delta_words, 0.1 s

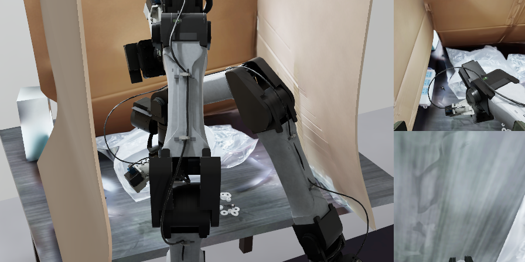R -60 789 1114, -1 100 2, -56 -3 83, 9. L -77 420 998, -33 54 78, 92 0 39, 92. Camera 844, 0 49 87, 100 0 0

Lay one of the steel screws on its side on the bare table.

R left 31 down 10 near 10 tipnear 1 cw 9 tipright 1 close 7 L right 0 tipaway 0
